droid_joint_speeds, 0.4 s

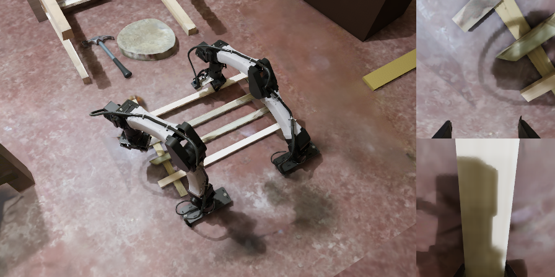R joints 15 145 132 -76 1 -74, 476 -94 44, 2 0 -100, 100 -1 2, 31. L joints 25 98 86 -77 0 65, 283 356 156, 1 2 -100, -63 -77 -2, 57. Camera -378 419 1292, 44 -24 -87, -49 -87 0

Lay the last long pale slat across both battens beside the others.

[0.00, -0.01, -0.02, 0.01, 0.00, 0.00, 0.38, 0.00, 0.00, 0.00, 0.00, 0.00, 0.00, 0.38]
